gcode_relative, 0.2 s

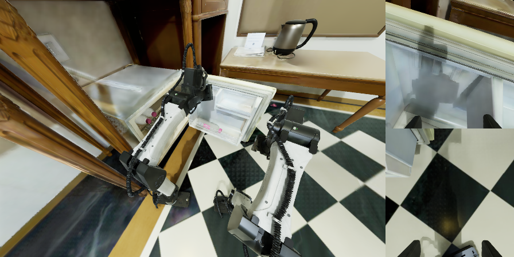R 187 -261 280, 37 -18 -91, -44 -90 0, 56. L 423 8 429, 89 -28 -35, -20 -95 25, 57. Camera -91 -4 722, 65 12 -75, 12 -99 -6

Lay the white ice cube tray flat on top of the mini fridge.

T1 G91 G1 X0.0 Y0.0 Z0.0 A0.0 B0.0 C0.0 S55.1
T2 G91 G1 X-4.8 Y12.3 Z-12.5 A3.8 B0.2 C2.3 S55.6
